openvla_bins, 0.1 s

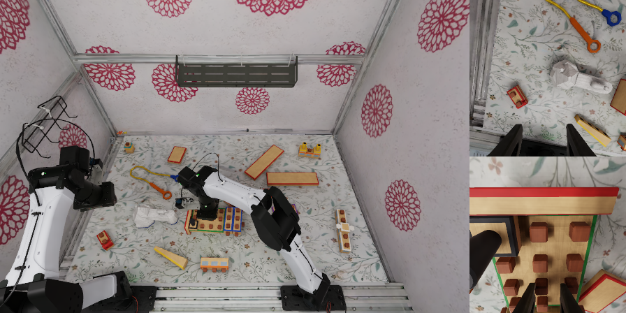R -92 217 882, 0 62 79, 7 -78 62, 26. L -407 142 752, -4 38 93, 98 -17 12, 45. Camera 890, -1 -63 -77

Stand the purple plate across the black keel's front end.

135 122 128 127 134 134 76 128 128 128 128 128 128 128
